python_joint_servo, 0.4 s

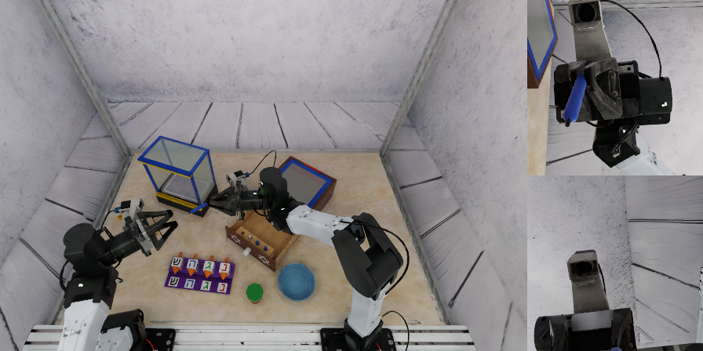R joints 38 104 65 34 -53 93, 298 101 254, -3 100 -4, -10 -4 -99, 8. L joints 11 33 27 5 65 -88, 221 189 284, 59 -81 -2, 0 -2 100, 49. Camera -141 -46 879, 65 0 -76, 0 -100 0
right.servo_j([0.669, 1.809, 1.136, 0.599, -0.933, 1.617])
right.gripper.move(0.008)
left.servo_j([0.197, 0.578, 0.463, 0.087, 1.126, -1.534])
left.gripper.move(0.049)

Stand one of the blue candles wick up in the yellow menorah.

right.servo_j([0.670, 1.768, 1.114, 0.666, -0.924, 1.608])
right.gripper.move(0.003)
left.gripper.move(0.050)
